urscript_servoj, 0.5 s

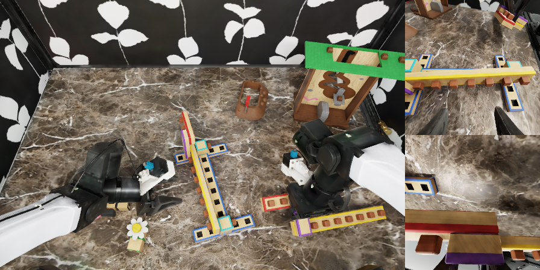R joints 20 80 55 -73 -10 6, 169 -214 102, -18 12 -98, 20 -97 -16, 31. L joints -21 78 25 8 48 32, 227 79 97, 17 -87 -46, -97 -23 7, 56. Camera 1 5 712, 53 1 -85, 0 -100 -1
servoj([0.3415, 1.3887, 0.9574, -1.2716, -0.1685, 0.1054]) # right
rq_move(170) # right
servoj([-0.3723, 1.3562, 0.4399, 0.1451, 0.8408, 0.5552]) # left
rq_move(100) # left

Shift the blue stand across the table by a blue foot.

servoj([0.3341, 1.2585, 0.9807, -1.3850, -0.2304, -0.1522]) # right
rq_move(255) # right
servoj([-0.6808, 1.0151, 0.2519, 0.0946, 0.5261, 0.3665]) # left
rq_move(97) # left
